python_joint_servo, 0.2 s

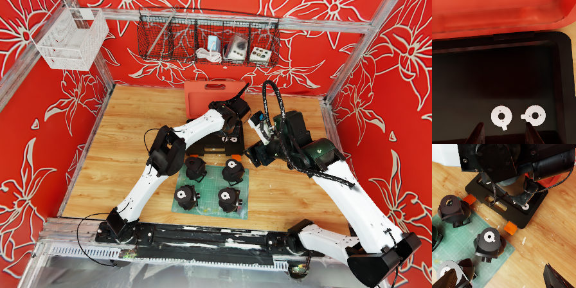R joints 32 63 70 -54 -6 -7, 246 -131 271, 51 44 -74, 65 -76 0, 78. L joints -43 144 130 -57 -16 -38, 446 -40 59, 41 -2 -91, -3 -100 1, 37. Camera -153 -9 897, 54 1 -84, 6 -100 2
right.servo_j([0.565, 1.107, 1.214, -0.948, -0.105, -0.123])
right.gripper.move(0.078)
left.servo_j([-0.747, 2.512, 2.265, -0.987, -0.273, -0.659])
left.gripper.move(0.037)

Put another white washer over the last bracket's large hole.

left.servo_j([-0.749, 2.506, 2.159, -0.877, -0.280, -0.664])
left.gripper.move(0.038)
